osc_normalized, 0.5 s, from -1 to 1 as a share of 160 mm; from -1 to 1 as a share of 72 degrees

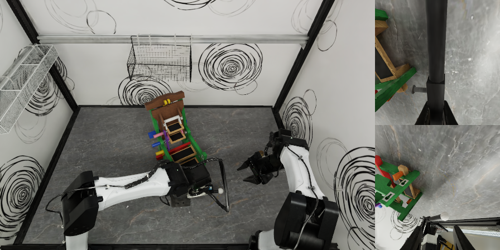R 250 -274 158, 13 54 -83, -76 -49 -43, 38. L 196 -37 98, 27 -2 -96, -96 -8 -26, 16. Camera -125 -53 897, 64 -1 -77, -1 -100 1

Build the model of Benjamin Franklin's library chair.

[0.005, 0.031, -0.053, 0.001, 0.004, -0.011, 0.19, -0.035, -0.360, -0.079, -0.076, -0.080, 0.128, 1.00]
